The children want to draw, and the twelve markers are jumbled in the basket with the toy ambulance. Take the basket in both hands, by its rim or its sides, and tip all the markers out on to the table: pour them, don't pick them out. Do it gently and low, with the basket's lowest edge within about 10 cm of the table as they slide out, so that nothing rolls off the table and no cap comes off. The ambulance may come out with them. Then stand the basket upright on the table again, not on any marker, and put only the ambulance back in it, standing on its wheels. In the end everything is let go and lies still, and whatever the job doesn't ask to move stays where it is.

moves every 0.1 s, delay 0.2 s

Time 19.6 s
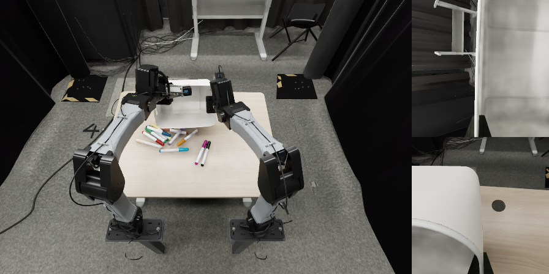C557 R523667406489563577599503513003 L476654412527552581508583444003

R528488479491497501498 L531499482490498501498
R530492479490497500498 L533504482489497500498
R530494476488497500498 L533507479487497500498
R528494478489497500498 L531506480488497500498
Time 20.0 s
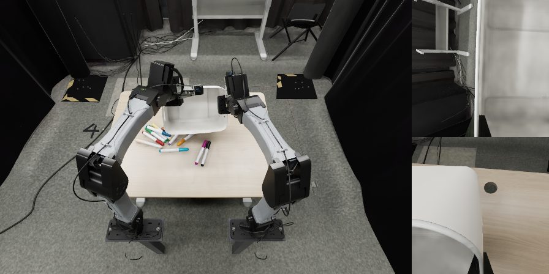C557 R532666399486574566599504515003 L485654406524564573510573432003

R528494478490497500498 L531507480489497500498
R529496476489497500498 L532509478488497501498
R526499478489497501498 L530511479488497501498
R526502478489497500498 L530514479488497501498
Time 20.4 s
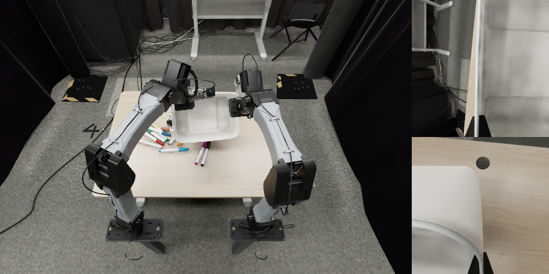C557 R543667391487585551598505517003 L496657398524576561513560421003

R526505478488496500498 L529518477487496501498
R524507479487496500498 L527520477486495501498
R525510480486495500498 L527524477485495501498
R525512479486496500498 L528526477485495501498
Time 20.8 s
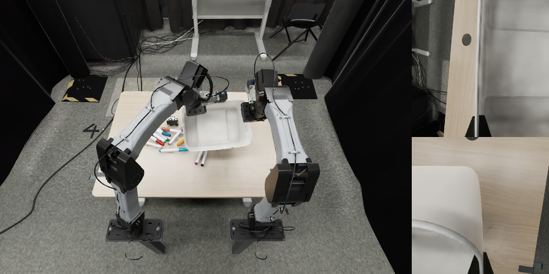C557 R553668382488592537598506518003 L506660390525584549516546413003

R525513479487496500498 L528527476486496500498
R525517481485496500498 L528531479484496500498
R524520484483496499498 L527535480482496500498
R520519488485497500498 L523533485484497500498
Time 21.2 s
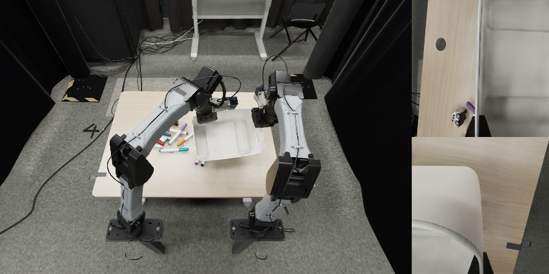C557 R562673375489597521598507520003 L515667383525590535520530407003

R519522490485497499498 L522538487484497500498
R519523492484498499498 L522540488482497500498
R516521493485498499498 L519537489484498500498
R516525493485499499498 L519541489483498500498
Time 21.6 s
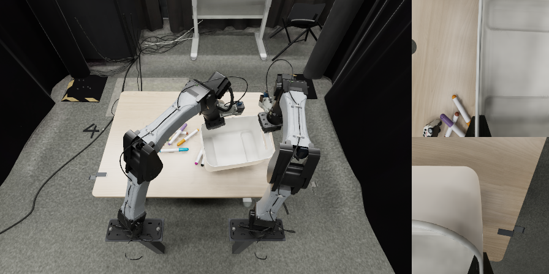C557 R569680373491600504597508521003 L521676380527594520523514404003

R516527492485499498498 L518543488483498500498
R512521493488499499498 L515536490486499500498
R508521494491499499498 L511534490489499500498
R506520495494500499498 L509532492492500500498
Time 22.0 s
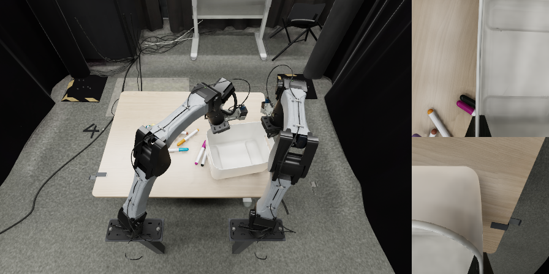C557 R575688372493599488597509522003 L526687378529596506525498403003

R503520494495500500498 L506531492494500501498
R499523491494500501498 L502533489493500503498
R497520490493500502534 L500528488493500503534
R498514490494500502534 L500522488494500503534
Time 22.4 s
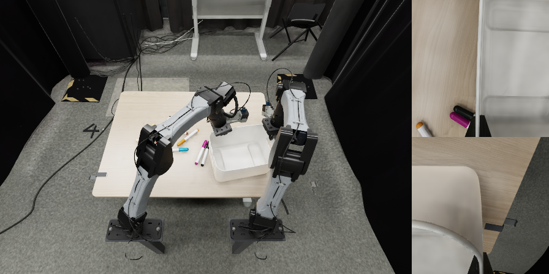C557 R577692373495599487597507522003 L528692379531595505525496403003

R500511490494501500519 L498519491495499504520
R503511489494501498500 L495519493497498506500
R504511489493501497500 L493520495498498507500
R505511489493501497500 L492520496498498508500
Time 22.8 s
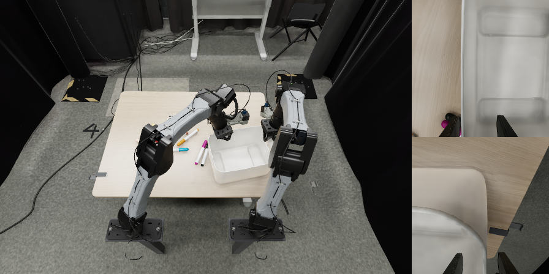C557 R575693373491599488597511522035 L530693377535594500523492403036

R505498489497501496500 L487504496499498507500
R505485489502501495500 L483489496500498506500
R506468490507501493500 L478471499501497505500
R506451491513501492505 L476453504504496503500
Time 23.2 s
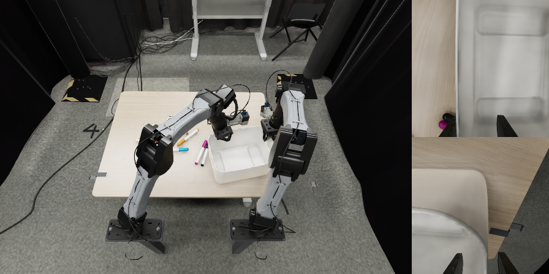C557 R575692373491599488597511522035 L529693375533594497523489403036

R510448492517501493540 L471455514505490502540
R512453493519501494540 L466466522505484503540
R516464491517502497520 L459482527503477506529
R519471493517502499500 L456490529501473508511
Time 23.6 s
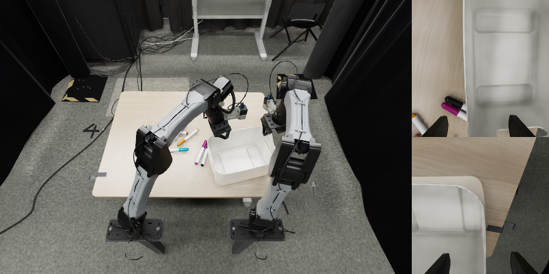C557 R575677373493599508597505524076 L524680377534594499527489404076

R514484492510502499500 L454496529500470509505
R507496491503501499500 L454498531501469509500
R503505491 L453505530500469510500
R504508490496502498500 L453506530500468511500
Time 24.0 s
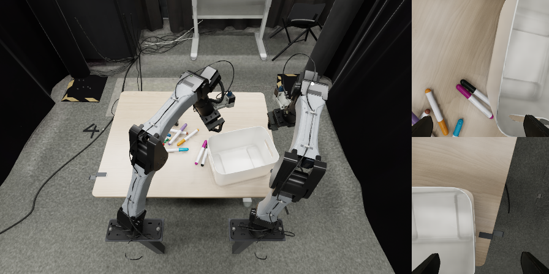C557 R578668374492596526597502524079 L514678384532595505549488414086

R506508490496502498500 L453510530499468511500
R506508490495502498500 L452514530499468511500
R506508490495503497500 L452522530497468512500
R507508490495503497500 L452528531496468512500
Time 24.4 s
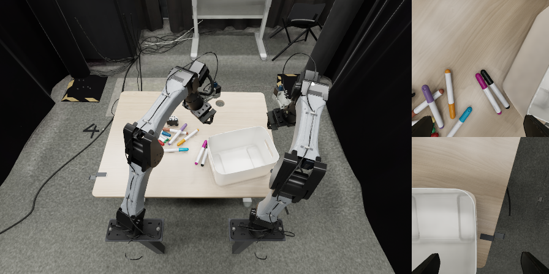C557 R578668374491596526597502525079 L503677392527596512570489430086

R507509490495503497500 L453533531496468512500
R507508490495503497500 L452534530496468512500
R507509490495503497500 L462527522497475511500
R507508490495503497500 L463529521497476511500
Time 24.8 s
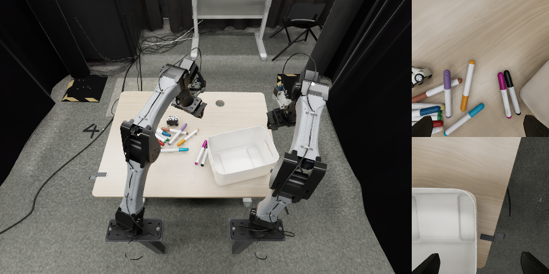C557 R578668374491596526597502525079 L492682401520597515587489451086

R507508490495503497500 L462531523497475511500
R507508490495503497500 L465527520498478511500
R507509490495503497500 L462530521497477511500
R507509490495503497500 L463530521498477511500
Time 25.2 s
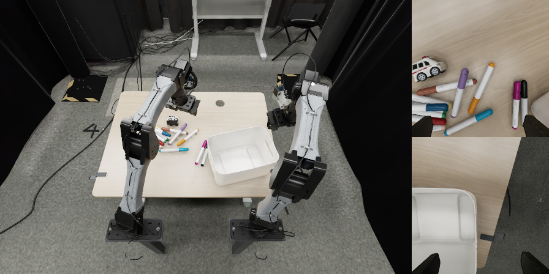C557 R578668374491596526597502525079 L485688406515598514594490469086

R507508490495503497500 L464529520498478511500
R507507490496503497500 L465530517498480511500
R507507491496503497500 L468527514498482511500
R507507490496503497500 L471524511498484510500
